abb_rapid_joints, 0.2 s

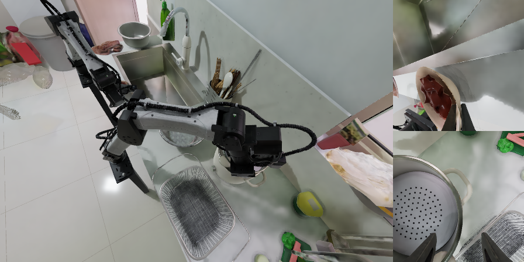R joints -42 122 129 -69 -1 -2, 378 -651 459, 36 -30 -88, -65 -76 0, 55. L joints -76 121 80 -76 -25 -61, 134 60 268, 32 51 -80, -28 -76 -59, 6. Camera 101 -679 953, 35 39 -85, 85 -52 11
T_ROB_R: MoveAbsJ [-42.3,122.1,129.1,-69.1,-0.9,-1.7], vmax, fine, tool0;
T_ROB_R: g_MoveTo 55.0;
T_ROB_L: MoveAbsJ [-76.4,121.2,79.7,-76.3,-25.3,-60.5], vmax, fine, tool0;
T_ROB_L: g_MoveTo 6.2;

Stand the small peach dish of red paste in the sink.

T_ROB_R: g_MoveTo 55.4;
T_ROB_L: MoveAbsJ [-76.4,120.4,81.3,-80.5,-25.0,-60.9], vmax, fine, tool0;
T_ROB_L: g_MoveTo 0.0;
